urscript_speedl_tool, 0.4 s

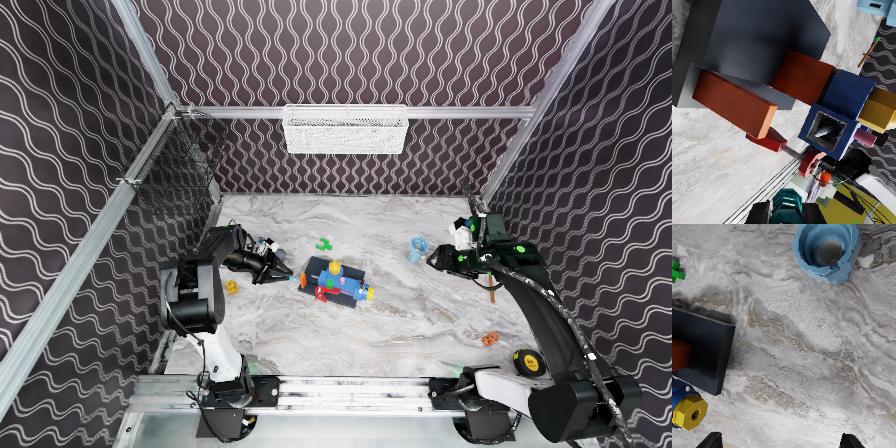R 279 670 385, -32 85 42, 92 38 -7, 55. L -152 762 402, 83 55 -5, 54 -80 25, 16. Camera 890, 0 79 62, 100 0 0

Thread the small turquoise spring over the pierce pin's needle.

speedl(in_tool([0.000, 0.000, 0.000, 0.00, 0.00, 0.00]), a=5) # right
rq_move(102) # right
speedl(in_tool([0.029, 0.009, 0.026, -0.30, 0.02, -0.63]), a=5) # left
rq_move(255) # left
